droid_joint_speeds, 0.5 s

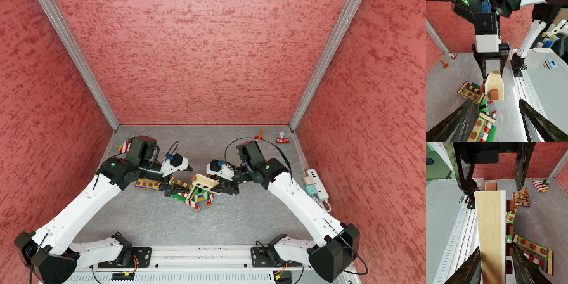R joints 30 72 69 -50 -46 -43, 198 -46 255, -1 83 -56, 100 0 -2, 43. L joints -30 70 72 -46 53 38, 191 39 305, -3 -90 -43, -100 3 0, 77. Camera -122 -36 893, 63 -1 -77, -1 -100 1

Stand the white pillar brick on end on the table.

[0.00, 0.00, 0.00, 0.00, 0.00, 0.00, 0.68, -0.09, 0.03, -0.04, 0.13, -0.07, -0.09, 0.17]
